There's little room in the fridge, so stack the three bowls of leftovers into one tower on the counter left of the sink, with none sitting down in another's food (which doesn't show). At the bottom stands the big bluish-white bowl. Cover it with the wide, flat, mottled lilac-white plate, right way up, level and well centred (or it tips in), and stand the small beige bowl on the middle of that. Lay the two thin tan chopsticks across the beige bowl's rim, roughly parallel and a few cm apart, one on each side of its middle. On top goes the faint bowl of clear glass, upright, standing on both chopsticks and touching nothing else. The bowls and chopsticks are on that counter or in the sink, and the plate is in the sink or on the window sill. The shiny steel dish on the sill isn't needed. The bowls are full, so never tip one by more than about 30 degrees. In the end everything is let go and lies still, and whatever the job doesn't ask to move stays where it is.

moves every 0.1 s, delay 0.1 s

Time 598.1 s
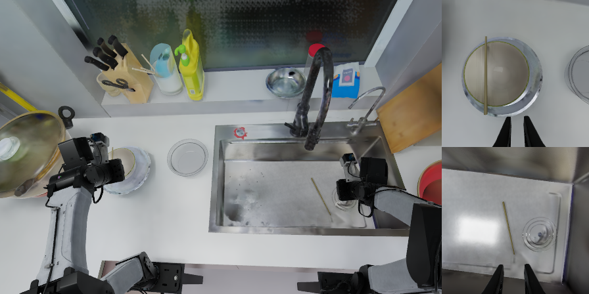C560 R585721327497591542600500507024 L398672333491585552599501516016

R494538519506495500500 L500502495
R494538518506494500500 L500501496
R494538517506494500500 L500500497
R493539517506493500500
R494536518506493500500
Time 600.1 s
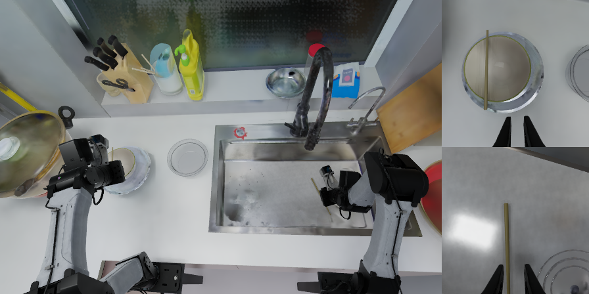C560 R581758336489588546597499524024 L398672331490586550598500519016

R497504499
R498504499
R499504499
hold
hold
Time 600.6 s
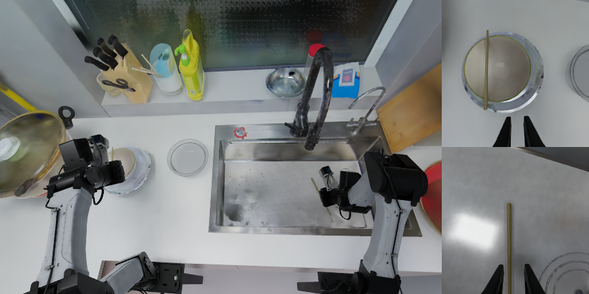C560 R581759336487588546596500526024 L398672331490586550598500519016

hold
hold
hold
R499503498
R499505497
R499506497
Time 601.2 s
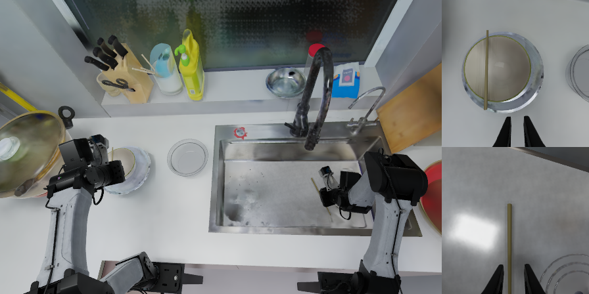C560 R581760336486587547596501527024 L398672331490586550598500519016

R498507496
R498507497
R498506497
R498506497
R498506497
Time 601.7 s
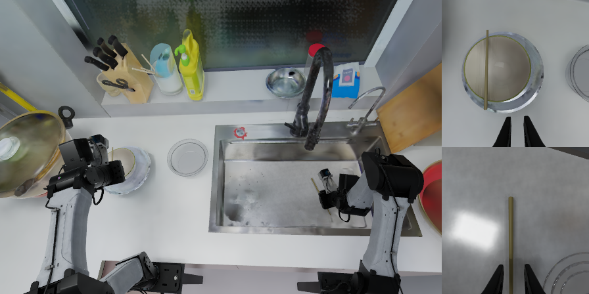C560 R580763335486588546596501527024 L398672331490586550598500519016

R497506497
R498507498
R498507499
R499506500
R499506500
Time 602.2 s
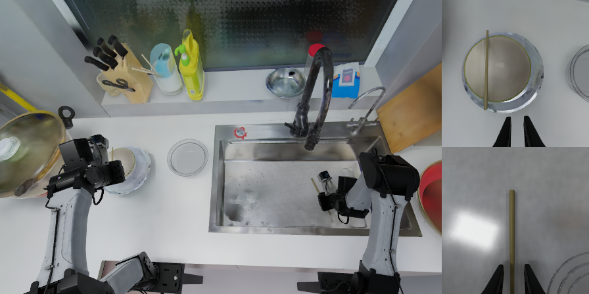C560 R580766334486588546596501527024 L398672331490586550598500519016

R499506501
R500500500
R500500500500500500500
R500500498
R499500498
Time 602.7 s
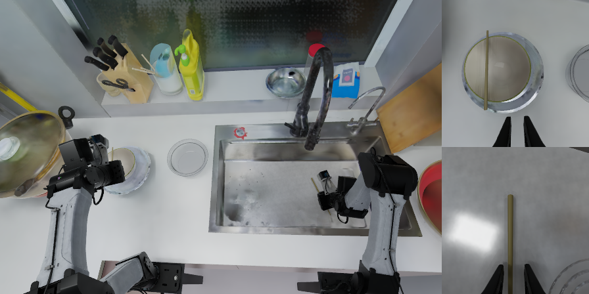C560 R580766335486586548596500527024 L398672331490586551598500519016

R499501498499500500490
R499502498499500500490
R499502498499500500480
R499502498499500500485
R499502497
R499502497
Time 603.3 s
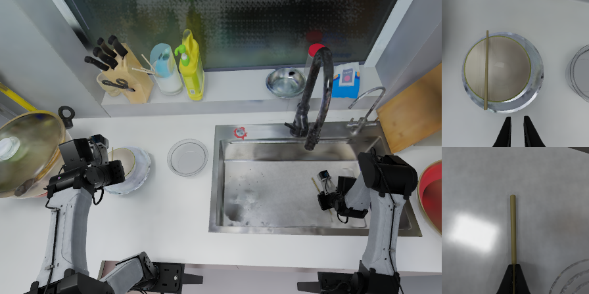C560 R580766336486586548596500527004 L398672331490586551598500519016

R499502497
R498487497499499500497
R498472497499498500497
R483453495499493500497
R470436500501489500497
R455433501502488500497
R446440495500489500497
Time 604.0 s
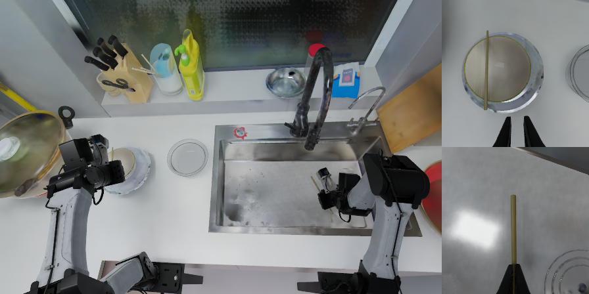C560 R575753334483586547594500533004 L398672331490586551598500519016

R444451486497493500497
R447457481495498500497
R457465483496502500497
R465470485496505499497
R472475486496506499497
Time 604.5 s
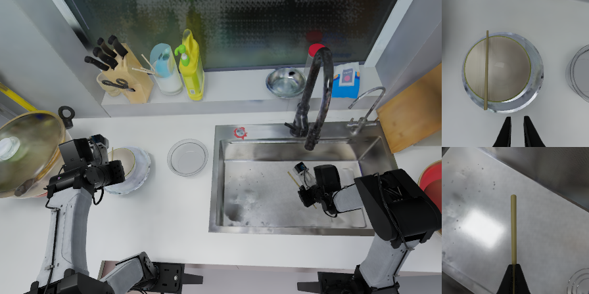C560 R551733331475585546588500548004 L398672331490586551598500519016

R472476487497506498497
R471474491499506499497
R469471495500506499497
R468470498502506500497
R467469499502506500497
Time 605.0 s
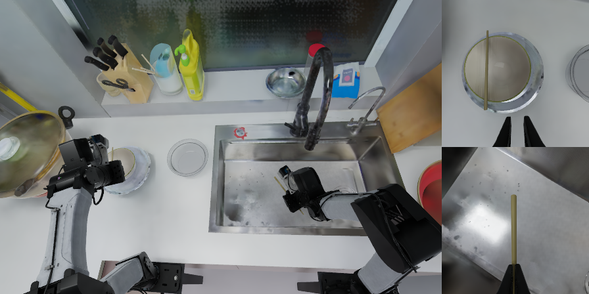C560 R537726324475588541587502549004 L398672331490586551598500519016

R466470497502506500497
R466470497502506499497
R465471497503506499497
R466471497503507500497
R466472497503507500497
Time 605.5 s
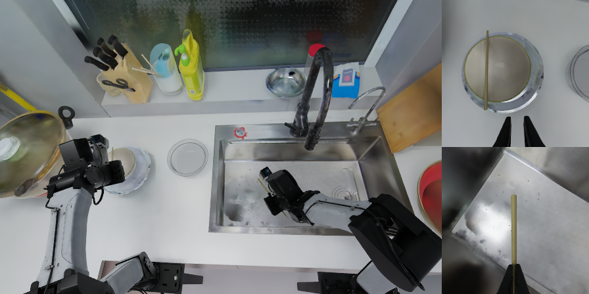C560 R520719320475588540586501550004 L398672331490586551598500519016

R466472497503507500497
R465474497503507500497
R465478496502507499497
R466484494501507498497
R466487494501507498497
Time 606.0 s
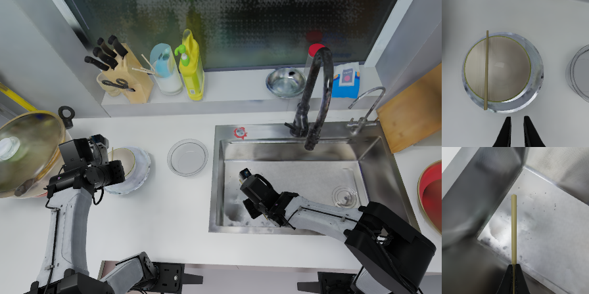C560 R503711317474587542587502550004 L398672331490586551598500519016

R466487494502507498497
R466486495502507499497
R465486496502507499497
R464488496502506499497
R464489496503506498497
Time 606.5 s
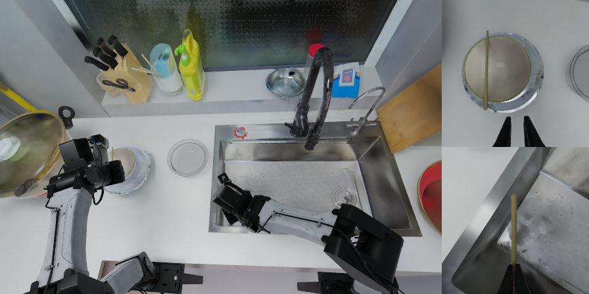C560 R486708312475588541587502549004 L398672331490586551598500519016

R464491496503506498497
R464492497503506498497
R464493499503506498497
R464494502503506498497
R467495503503505498497
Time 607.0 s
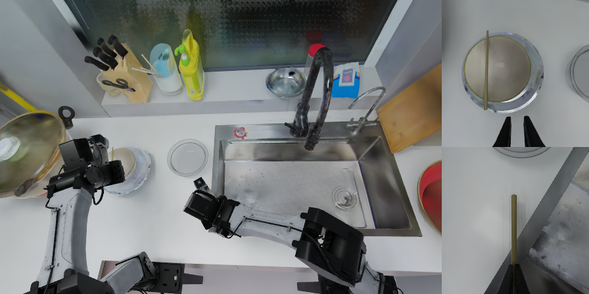C560 R467707309476588542588501548004 L398672331490586551598500519016

R479495504502505498497
R485496505502505498497
R487497507503504498497
R485497508503504499497
R487497506503503499497
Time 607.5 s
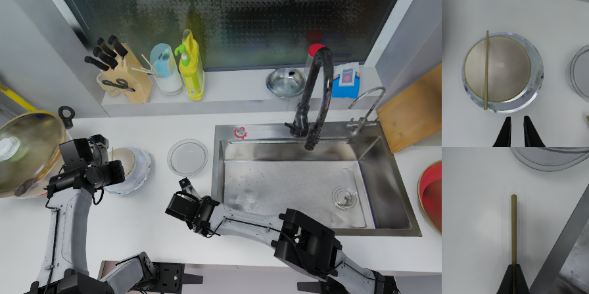C560 R456709310477588541588501547004 L398672331490586551598500519016

R491495505503503498497
R493494505504503499497
R494494506504503499497
R494495506504503499497
R493495507503503499497
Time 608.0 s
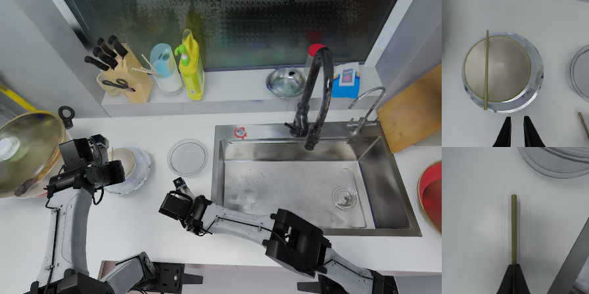C560 R452710311477588541588501547004 L398672331490586551598500519016

R493494507503503499497
R495494506503503499497
R498494505503503499497
R501494504503503499497
R502493504504503499497
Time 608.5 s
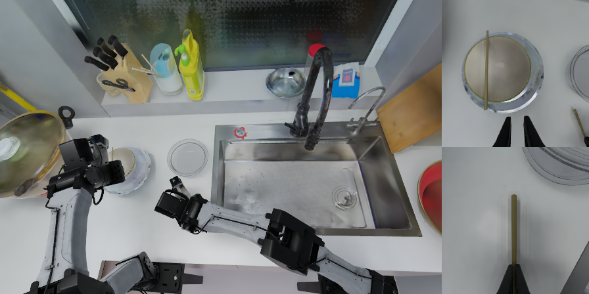C560 R449711312478588541588501547004 L398672331490586551598500519016

R501493504504503500497
R501493504504503500497
R501493504504503500497
R500493503503502500497
R500494502
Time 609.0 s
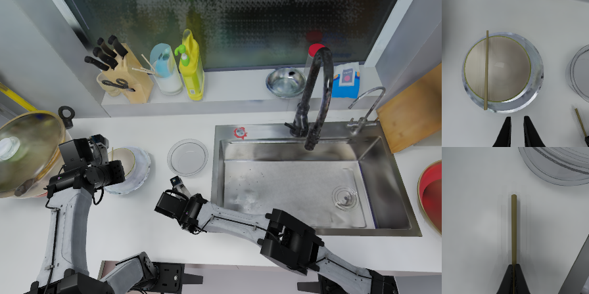C560 R450710312479588543589499545004 L398672331490586551598500519016

R499494501
R499495500
R499496500
R499496500
R499497500
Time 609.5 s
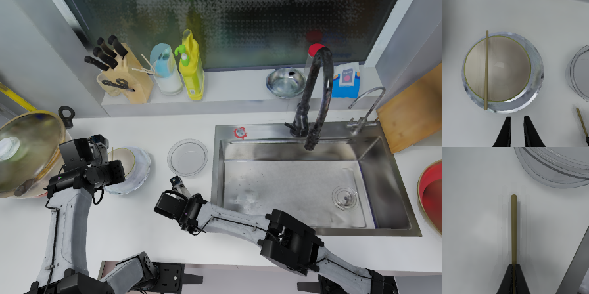C560 R450710313479587544590498545004 L398672331490586551598500519016

R499497500
R499498500
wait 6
R500502500
R500504500
R500506500
R501509501
R501512501
R502515501
R503517500
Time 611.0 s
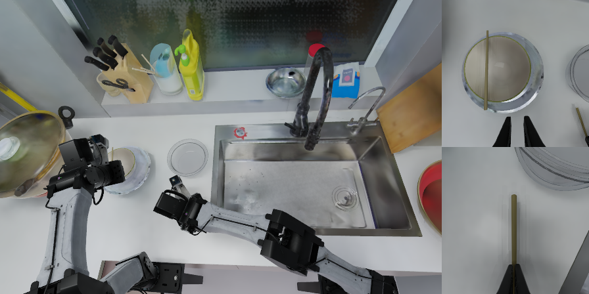C560 R449709313478587545590499545004 L398672331490586551598500519016

R503519500
R504521500
R504523500
R504523499
R505522499
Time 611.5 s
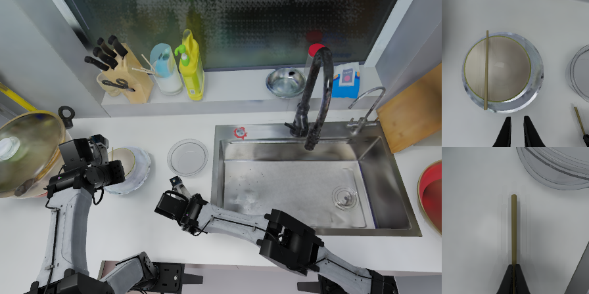C560 R449711313477586545590500545004 L398672331490586551598500519016

R505521499
R505521499499500497497
R505520499499500497497
R505520499499500497497
R506518499498500497497
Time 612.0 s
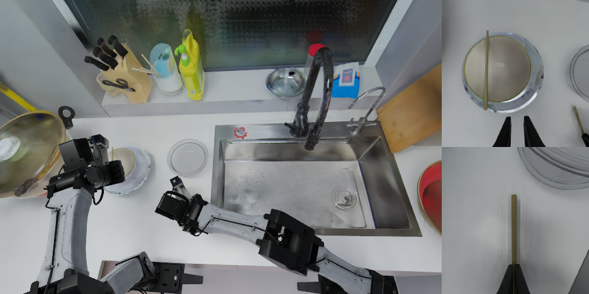C560 R448712313477586546590501545004 L398672331490586551598500519016

R505514499
R502506500
R502506499
R502506499
R500500500500500500497
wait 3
R500500500500500500514
R501500500500500500514
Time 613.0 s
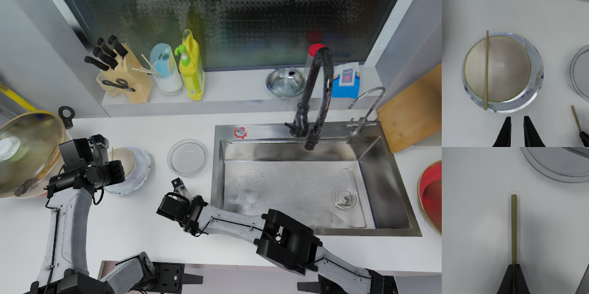C560 R449715313478586545590500545005 L398672331490586551598500519016

R501500500500500500511
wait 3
R502487497
R504473494
R514463496 L512507496498499499508
R524453499 L524514491497498499508
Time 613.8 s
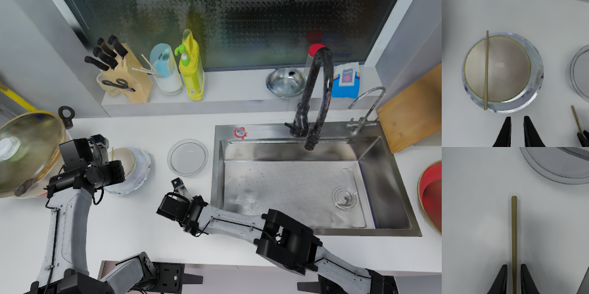C560 R449714313478586545590499544017 L398672331490586550598500519018

R533449502 L534520487496497499500
R534444507502500504500 L534520485497494499500
R536446511503500506500 L530518486498492500500
R535451511504500507500 L528519486498491500500
R534457507504499507500 L527519487499490500500
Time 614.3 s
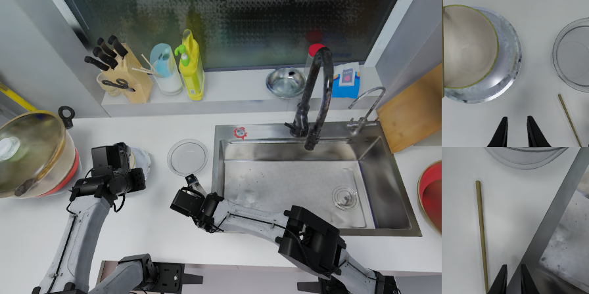C560 R466707312484589543590495543017 L413681326494589545599499516023

R531460504504498508500 L527520487499490501500
R529460503504498508500 L527520488499490501500
R529460503505498509500 L527520488499490501500
R529460503505498509500 L526520489499489500500
R530462502505498508500 L525522489498488500500
